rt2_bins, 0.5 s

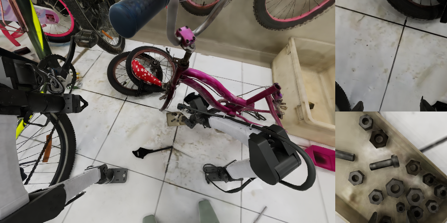R 307 -138 22, 27 26 -93, 74 -68 3, 28. L 276 351 307, 46 -2 -89, -2 -100 1, 58. Camera 50 -2 715, 42 -2 -91, -2 -100 1

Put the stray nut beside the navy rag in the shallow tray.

0 126 126 135 131 125 127 175 128 128 128 128 128 128 93
